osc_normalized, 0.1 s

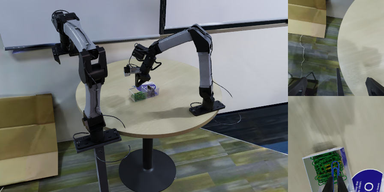R 262 -2 86, 16 37 -91, 98 -15 11, 8. L 270 346 301, 47 -2 -88, -2 -100 2, 92. Camera -909 476 815, 77 -34 -54, -40 -91 0

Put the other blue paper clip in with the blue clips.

[-0.007, -0.003, -0.042, -0.031, 0.046, -0.095, 1.00, 0.000, 0.000, 0.000, 0.000, 0.000, 0.000, -1.00]
